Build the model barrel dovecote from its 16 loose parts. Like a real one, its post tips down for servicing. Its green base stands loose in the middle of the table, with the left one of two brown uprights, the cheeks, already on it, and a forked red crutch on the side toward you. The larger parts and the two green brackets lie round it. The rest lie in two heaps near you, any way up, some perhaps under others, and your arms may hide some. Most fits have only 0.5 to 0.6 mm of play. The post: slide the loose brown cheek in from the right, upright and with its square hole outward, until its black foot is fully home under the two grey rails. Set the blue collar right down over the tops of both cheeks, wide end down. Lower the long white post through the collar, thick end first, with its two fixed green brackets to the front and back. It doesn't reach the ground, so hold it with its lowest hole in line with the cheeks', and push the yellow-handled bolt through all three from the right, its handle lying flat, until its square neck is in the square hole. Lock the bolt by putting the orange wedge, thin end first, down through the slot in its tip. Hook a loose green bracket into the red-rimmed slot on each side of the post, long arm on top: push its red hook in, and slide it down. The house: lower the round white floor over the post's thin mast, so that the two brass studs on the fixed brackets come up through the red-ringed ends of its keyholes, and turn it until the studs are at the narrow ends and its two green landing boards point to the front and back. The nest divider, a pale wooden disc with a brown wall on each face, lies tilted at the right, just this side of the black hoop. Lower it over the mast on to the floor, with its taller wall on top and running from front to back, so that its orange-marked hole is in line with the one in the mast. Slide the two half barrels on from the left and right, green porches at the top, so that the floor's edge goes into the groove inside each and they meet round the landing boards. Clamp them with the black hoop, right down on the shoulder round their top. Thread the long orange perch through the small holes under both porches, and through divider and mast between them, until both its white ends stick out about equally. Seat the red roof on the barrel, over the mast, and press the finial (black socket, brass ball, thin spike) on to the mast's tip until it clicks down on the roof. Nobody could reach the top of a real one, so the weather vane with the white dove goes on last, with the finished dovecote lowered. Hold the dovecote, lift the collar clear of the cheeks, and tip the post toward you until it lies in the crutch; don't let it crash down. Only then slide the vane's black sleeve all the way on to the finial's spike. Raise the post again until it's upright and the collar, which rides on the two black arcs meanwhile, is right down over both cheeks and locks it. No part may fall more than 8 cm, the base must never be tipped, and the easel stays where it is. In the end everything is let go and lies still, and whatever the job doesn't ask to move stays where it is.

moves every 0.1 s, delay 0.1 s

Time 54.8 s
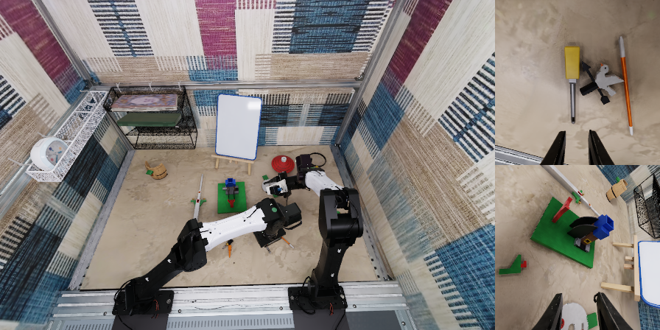C551 R518701379415550515477438575030 L518714325501600504589498546023

L498501501
hold
L500499502
L500499502
L500499501
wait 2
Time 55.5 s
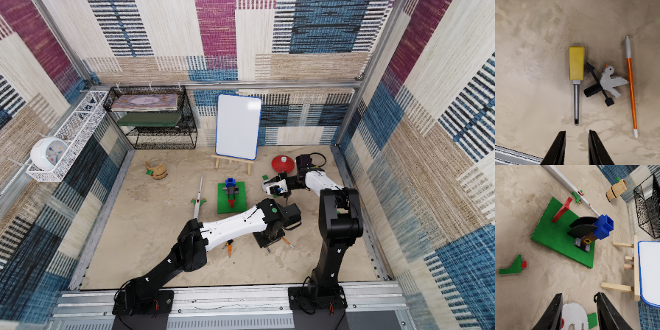C551 R518701379415550515477438575030 L518715325499600503589499546023

L501498502
L501498502
L502498501
L501503502
L500508503
L499512504501499500500
L500511505
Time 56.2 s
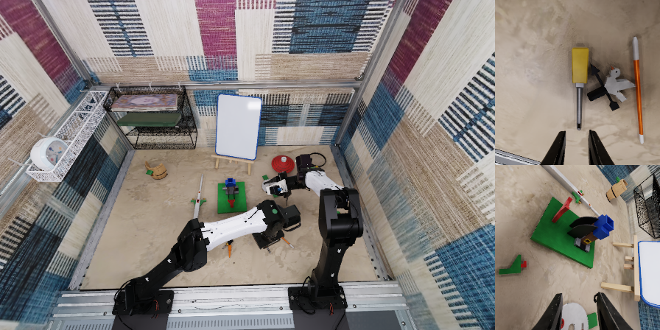C551 R518701379415550515477438575030 L517717324498600502589501546023

L503509506502499497500
L503510506502499497500
L505509507502499496500
L506507507502499496500
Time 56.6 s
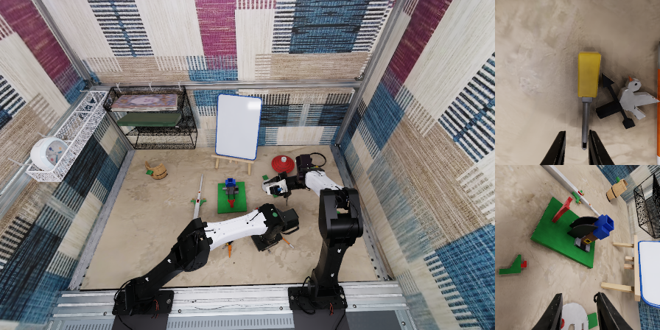C551 R518701379415550515477438575030 L516723324496600502589503546023

L506506506502499496500
L505506506502499496500
L504505505501499497500
L504504505501499497500
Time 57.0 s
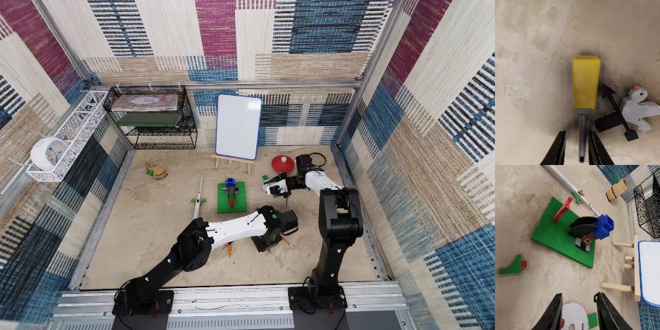C551 R518701379415550515477438575030 L516726324497600502588501547023

L504504505
L504504505
L504504505
L504504505
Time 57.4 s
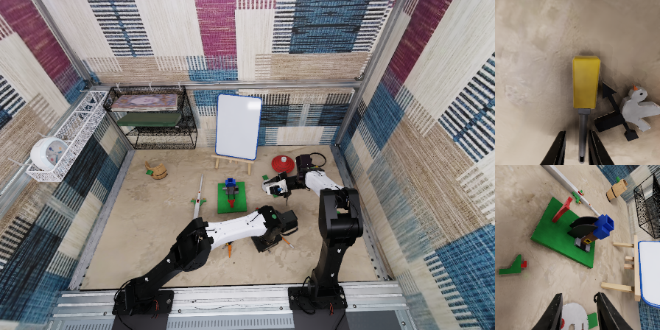C551 R518701379415550515477438575030 L516726324498600502588501547023

L502504504501499499477
L502503504501499499477
L500503502500500500493
L499503501500500500495
